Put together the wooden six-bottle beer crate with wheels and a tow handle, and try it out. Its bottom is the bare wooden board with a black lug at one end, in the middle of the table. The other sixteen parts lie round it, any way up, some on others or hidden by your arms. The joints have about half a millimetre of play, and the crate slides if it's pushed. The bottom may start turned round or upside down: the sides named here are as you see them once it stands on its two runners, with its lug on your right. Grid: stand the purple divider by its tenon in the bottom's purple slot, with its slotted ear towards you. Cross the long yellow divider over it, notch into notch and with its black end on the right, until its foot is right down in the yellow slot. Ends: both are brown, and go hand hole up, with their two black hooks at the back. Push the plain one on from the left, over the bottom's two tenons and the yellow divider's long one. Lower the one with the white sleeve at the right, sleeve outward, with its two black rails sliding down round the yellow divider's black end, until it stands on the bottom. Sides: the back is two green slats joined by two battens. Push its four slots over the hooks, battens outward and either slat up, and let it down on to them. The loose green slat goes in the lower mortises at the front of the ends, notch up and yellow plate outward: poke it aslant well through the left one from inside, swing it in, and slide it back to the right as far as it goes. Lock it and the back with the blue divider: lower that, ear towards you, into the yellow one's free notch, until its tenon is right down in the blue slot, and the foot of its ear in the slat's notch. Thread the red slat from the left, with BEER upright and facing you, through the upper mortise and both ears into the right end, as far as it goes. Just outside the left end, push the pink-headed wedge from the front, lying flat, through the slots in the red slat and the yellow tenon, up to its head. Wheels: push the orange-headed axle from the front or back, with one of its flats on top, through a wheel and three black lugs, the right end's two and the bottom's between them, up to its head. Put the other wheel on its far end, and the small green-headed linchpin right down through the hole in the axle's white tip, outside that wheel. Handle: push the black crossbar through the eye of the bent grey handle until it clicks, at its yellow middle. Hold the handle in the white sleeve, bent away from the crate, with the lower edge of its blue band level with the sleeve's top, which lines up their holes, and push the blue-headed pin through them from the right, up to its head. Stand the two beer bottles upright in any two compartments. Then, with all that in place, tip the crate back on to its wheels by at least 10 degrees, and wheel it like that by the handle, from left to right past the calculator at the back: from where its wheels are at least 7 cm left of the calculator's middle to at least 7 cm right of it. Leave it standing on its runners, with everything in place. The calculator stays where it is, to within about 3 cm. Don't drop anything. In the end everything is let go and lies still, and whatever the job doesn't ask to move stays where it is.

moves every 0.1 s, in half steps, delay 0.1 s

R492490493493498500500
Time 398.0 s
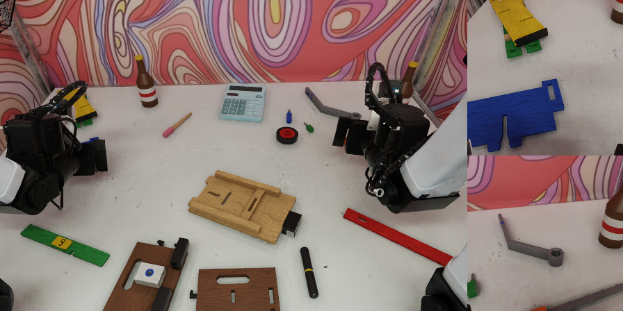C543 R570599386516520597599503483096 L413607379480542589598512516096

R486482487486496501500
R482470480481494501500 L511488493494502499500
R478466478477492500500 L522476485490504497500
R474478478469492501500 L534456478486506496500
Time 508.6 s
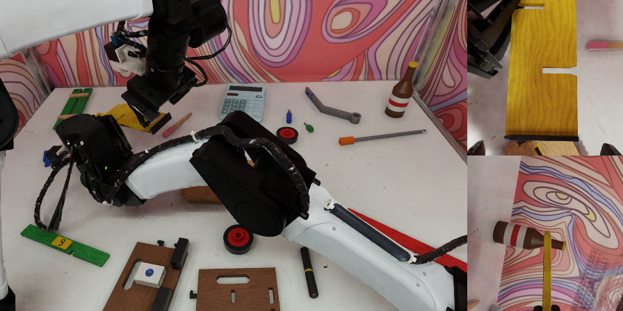C543 R432595389480507598480402502005 L463581373470591530553490584077

L487468499507494500500
L484464504510494499500
L484458504514494496500
L483448506516496496500
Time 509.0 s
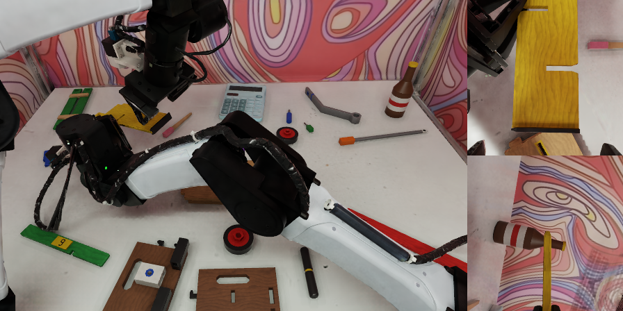C543 R432595389480507598480402502005 L463579372470591530553490584077

L478438506520494493500
L468414507527494490500
L458396508530494488500
L463412508527494490500
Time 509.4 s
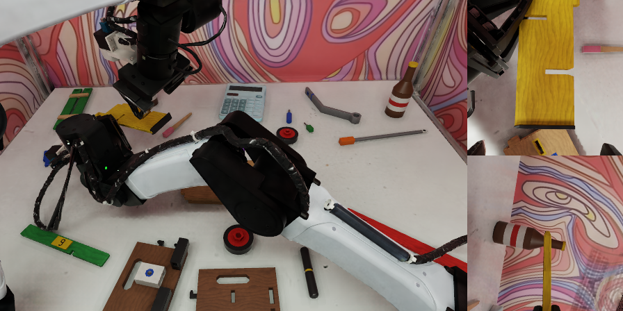C543 R432595389480506598480402502005 L461574372472590534552485584077

R506500497495498501496 L461408507528494491500
R512500495488498505496 L460410502530496492500
R517498491483496506496 L453400501533496491500
R514482492485494505496 L456408500531496490500
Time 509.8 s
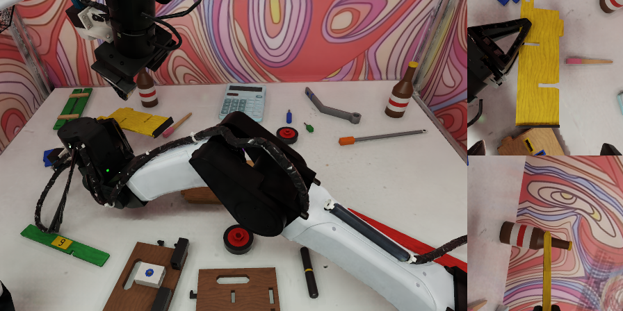C543 R433599389480509598481402506005 L457563372476587542550474583077

R518456489484494512496 L454410499531494490500
R522442490481492517496 L455412497531494490500
R528446488476492518496 L450406494533494491500
R524454491478494515496 L456416495530494492500
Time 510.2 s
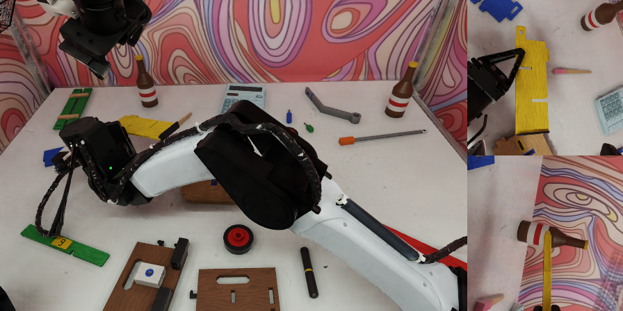C543 R436599386478518596483402514005 L450552370479584551547463580077

R528464491476494514496 L454412492533494491500
R534476485470492512496 L452410491535494492500
R538482483468492511496 L452408491535492492500
R542474480463490516496 L453412489533492491500
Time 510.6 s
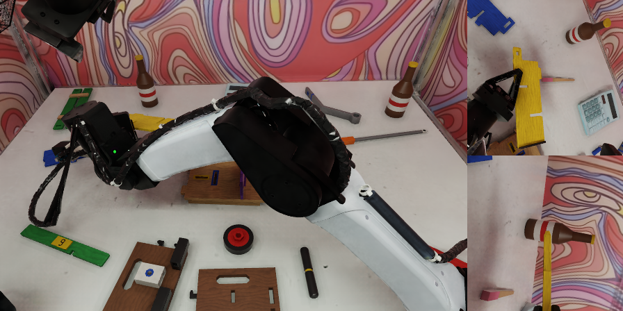C543 R440597385475527593489404525005 L444542367481578559544453577077

R546468476458490520496 L458420489532492493500
R551470472453488521496 L469440494524494495500
R553470468449488524496 L479456500520496498500
R553476464447488523496 L487468506515496497500
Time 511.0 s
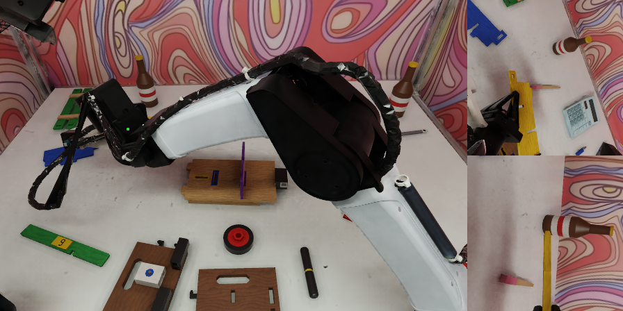C543 R446594383469541586497410543005 L440534365482573565541445573077

R553484461446488522496 L489472507514496496500
R553488457445486519496 L490474506514496496500
R554490455445486519496 L490474506514496496500
R556490452445486519496 L493476505513498498500
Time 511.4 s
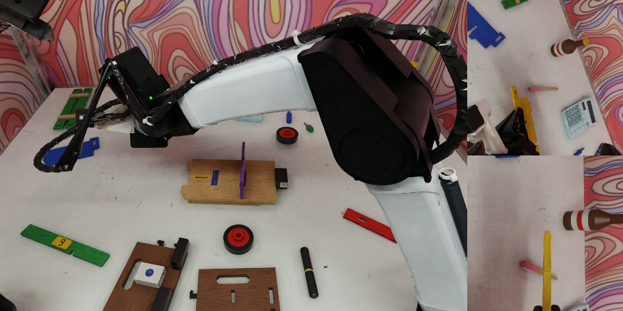C543 R454591380461556573505422563005 L439533365482572567541444572077

R555486449446486522496 L494482503508498498500
R554486448446484522496 L496492502
R553484445444484521496
R551482444443484522496
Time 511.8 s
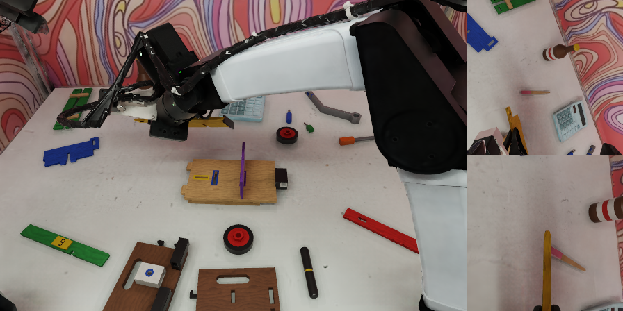C543 R462590377453567557510440579005 L438531365482569570539440570077

R553484441443484522496
R553484436443482522496
R553484433443482522496
R551480432443482522496
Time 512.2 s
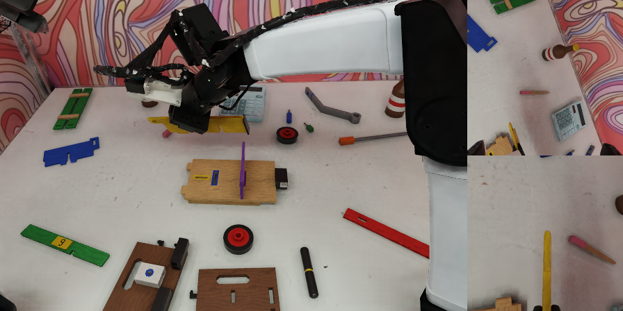C543 R470588374444573539513461591005 L438530365482569570539440570077

R550480430443482522496
R535482437458484517496
R533482436459484518496
R532480437460484516496
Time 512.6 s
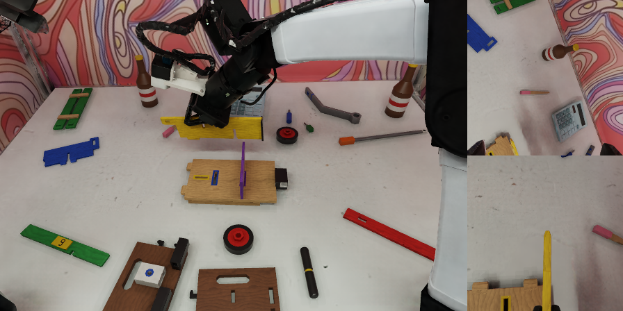C543 R477587370436574522513482598005 L438530365482569570539440570077

R529478443463484516496
R524486454474488513496
R512490459483490509496
R505496459489490507496
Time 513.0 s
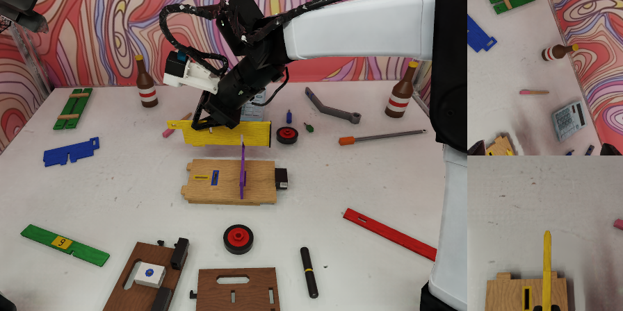C543 R481587367432573511510495599005 L438530365482569570539440570077

R504498465492492507496
R502498469493492508496
R502496473494492506496
R501492475496492507496
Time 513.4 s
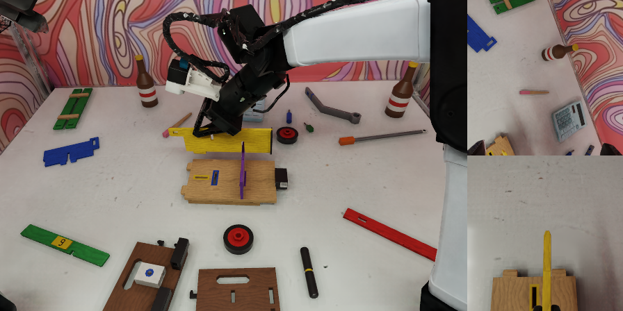C543 R481590366432573508510498600005 L438530365482569570539440570077

R501490475496494507496
R502490473494492506496
R502488473494492506496
R502484473494494506496
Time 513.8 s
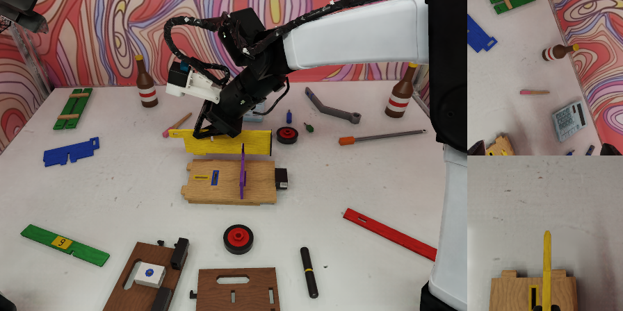C543 R481591366432573508510497600005 L438530365482569570539440570077

R502484473494494506496
R502484476495494504496
R502484485497496505496
R502492489
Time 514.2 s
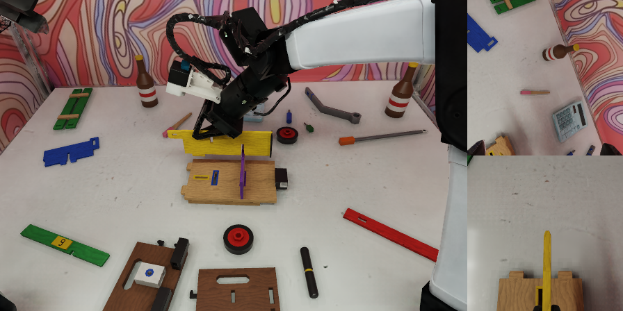C543 R481589364430571506508499600005 L438531365482569570539440570077

R502500492
R504506498
R503506499
hold
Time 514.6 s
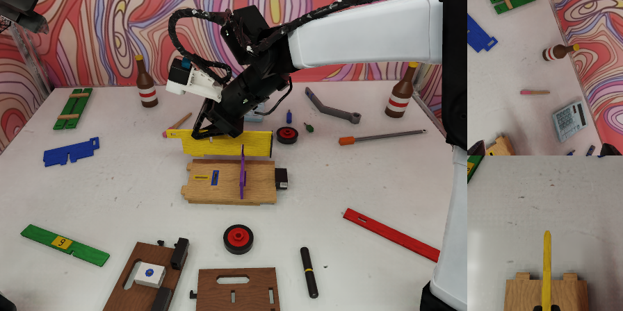C543 R481588363429570505507500600005 L438531365482569570539440570077

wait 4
L516500493503508506500
L532500484505516512500
L549508475510526522500
L557510466516532528500
L553510464521534531500
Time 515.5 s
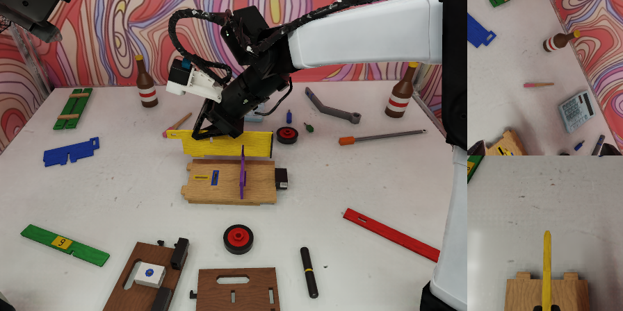C543 R481589362429570504507500600005 L445534363484569570551444566077

L551504467526534531500
L553510473529534530500
L555516474529534530500
L555524477527532529500
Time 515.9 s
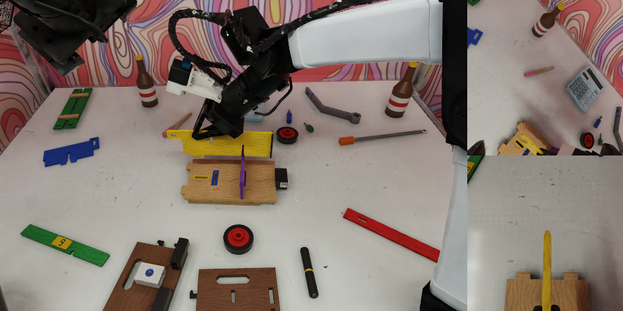C543 R481589362429570504507500600005 L455540356491563577572451549077

L555524477528532528500
L538510487524522519500
L536514486525520517500
L538516483525522517500
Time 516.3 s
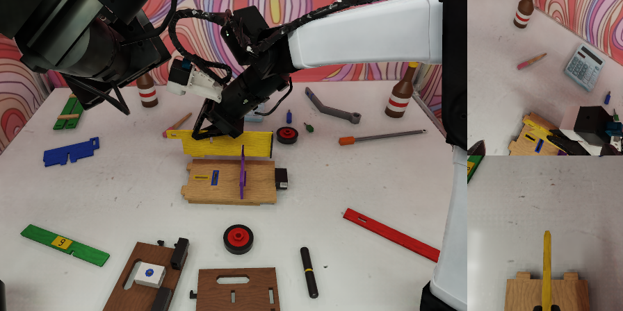C543 R481589362429570504507500600005 L465548351497556583587460530077

L532520481521520515500
L539526481521522515500
L540528484521522515500
L538530483521520515500
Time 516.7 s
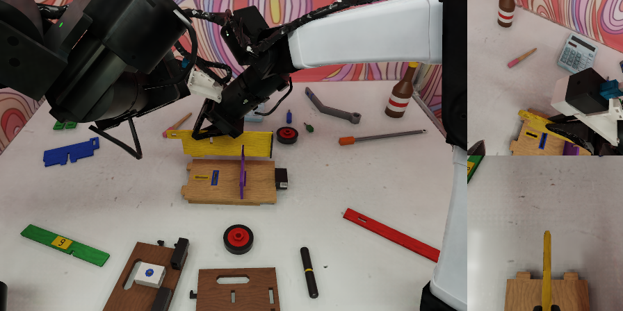C543 R481589362429570504507500600005 L471556348503551586594469516077

L542534480520522514500
L543536481521522512500
L542542480521522512500
L543544481521522512500
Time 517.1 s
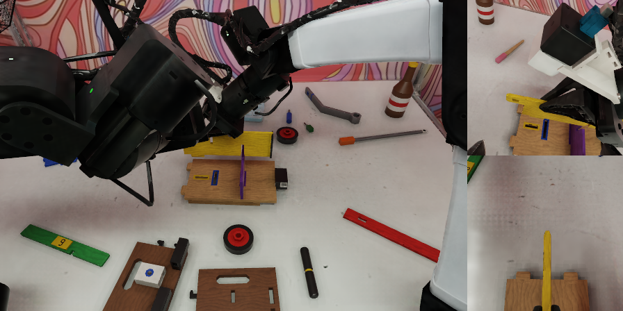C543 R481589363429570505507500600005 L478566344510548587598479501077

L545546482521522512500
L548550482518522513500
L537534489516516509500
L532530489515514506500
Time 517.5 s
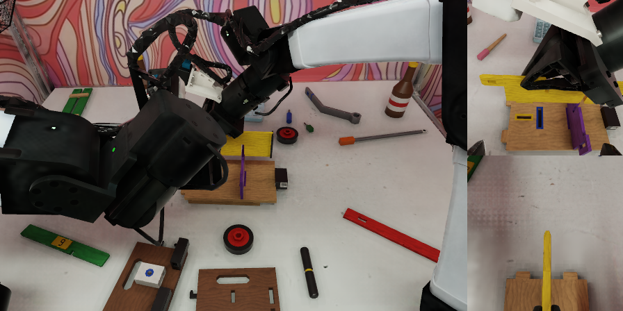C543 R481589363429570505507500600005 L484576340517544588598489487077

L528524491514512504500
L528532488513512505500
L525530489510510506500
L519522490510508503500
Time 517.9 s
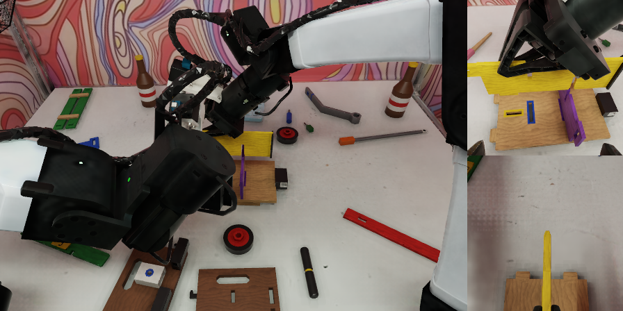C543 R481589363429570505507500600005 L488583339522542588598495478077

L516514493509506501500
L511514493509504501500
L508514493507504500500
L507514492507504500500
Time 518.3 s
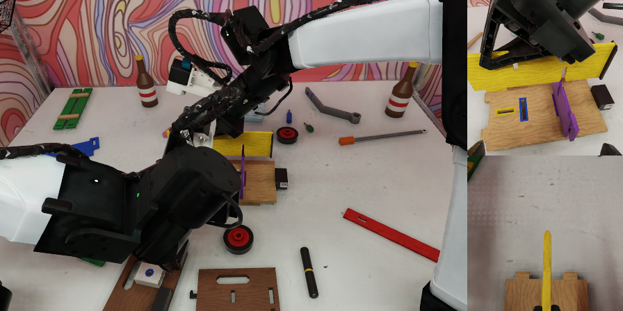C543 R481589363429570505507500600005 L491586338524541588597498474077

L506512494507504500500
L507514492506504501500
L506510494
L503506495
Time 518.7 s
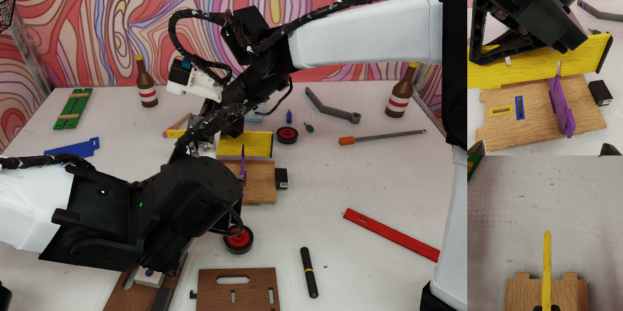C543 R481589363429570505507500600005 L492588337526540588596500472077

L500502496
L499502495
L496502495
L497502498
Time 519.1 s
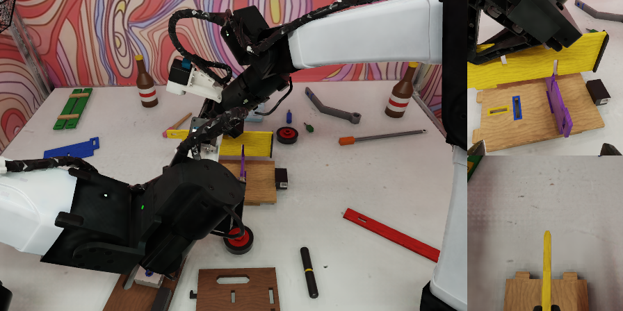C543 R481589363429570505507500600005 L493589337527539588596500471077

L496498500
L498496499
hold
hold
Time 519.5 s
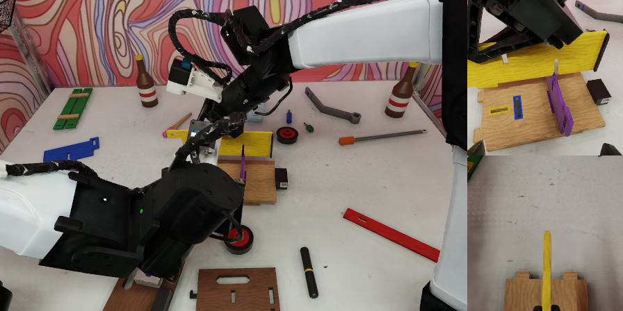C543 R481589363429570505507500600005 L492589336527538589596500471077

hold
hold
R500508500
R499516502498498499496
R500520500
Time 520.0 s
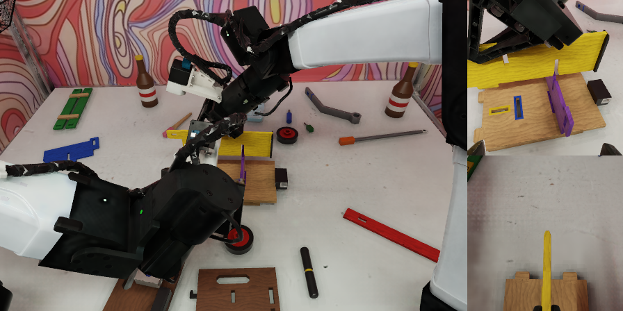C543 R481589363429570505507500600005 L492589336526538589596500472077

R499522502
R497528501
R497532501
R497538501
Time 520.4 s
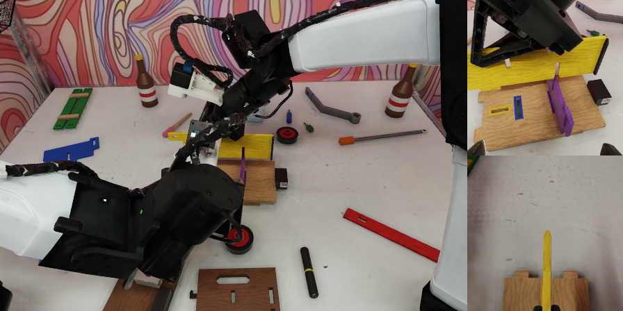C543 R481591363429570505507500600005 L492589336526538589596500472077

R497540501
R497538501
R496534502
R496528502
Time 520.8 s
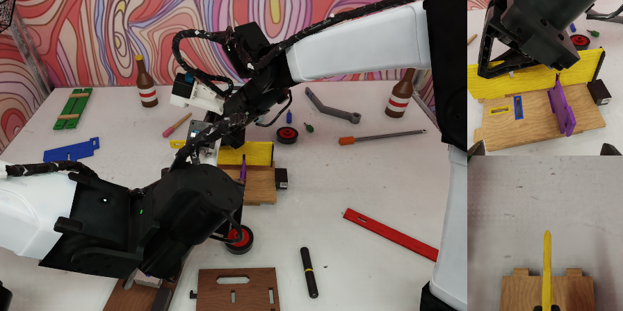C543 R481595362430571504507501600005 L492589336526538589596500472077

R496528502
R496528502
R497528501
R497522501
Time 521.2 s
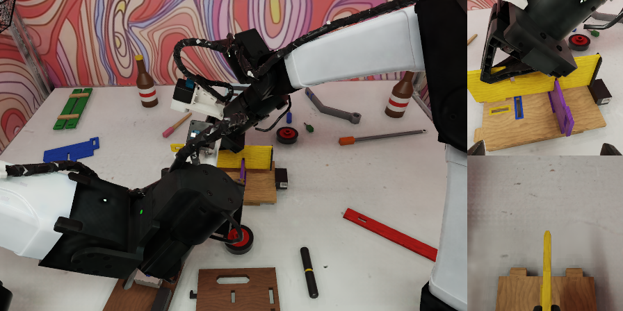C543 R481598363429571505507500600005 L492589336526538589596500472077

R497518501
R497514501
R498514499
R498514499
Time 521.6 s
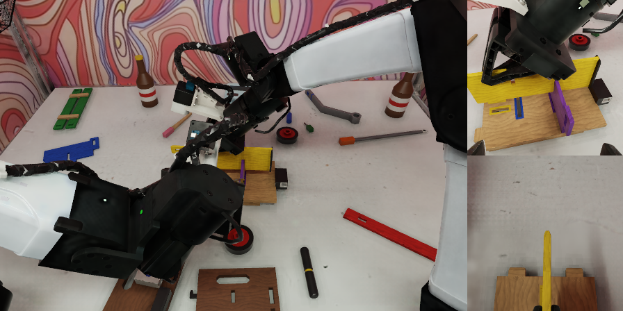C543 R481599363429570505507500600005 L492589336526538589596500472077

R498514499
R498512499
R498506499
hold
hold
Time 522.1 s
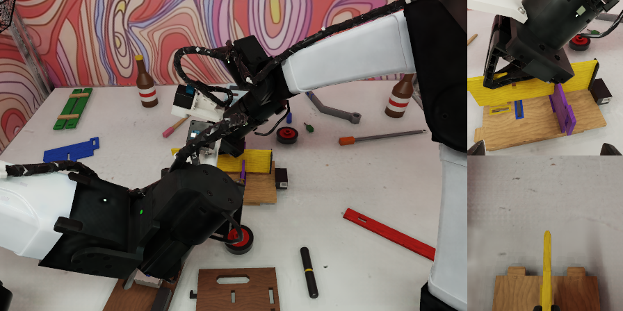C543 R481600363430571504507501600005 L492589336526538589596500472077

hold
R498508499
R500516500
R500520500
R500518500
R497512501
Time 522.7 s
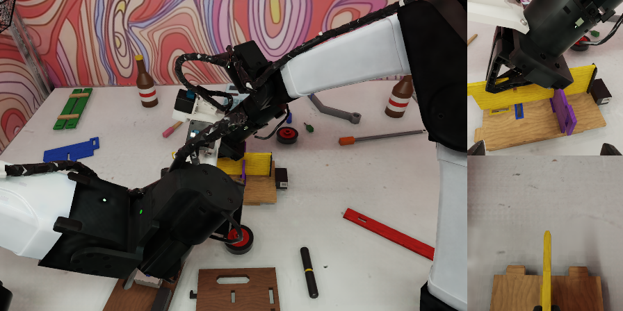C543 R481603363430571504506501600005 L492589336526538589596500472077

R500512500
R500512500
R500514500
R500516500
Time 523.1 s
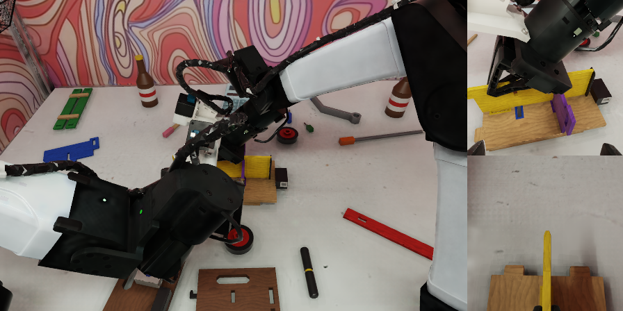C543 R481604363429571504506501600005 L492589336526538589596500472077

R500514500
R500508500
R500506500
R500506500
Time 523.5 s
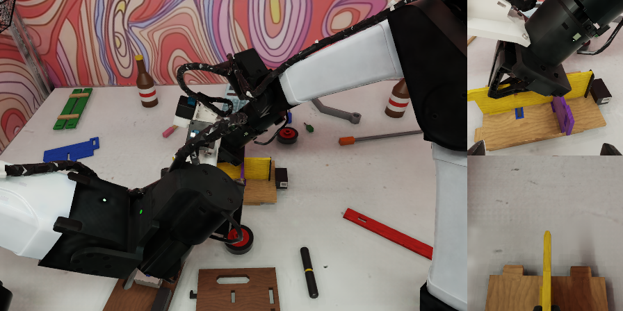C543 R481605363429570504506500600005 L492589336526538589596500472077

R500506500
R500506500
R500506500
R500506500
R500506500
R500506500
R500506500
R500506500
R500506500
R500506500498500499517
R500506500498500499517
R501504498498500499512
R502492497
R500484500
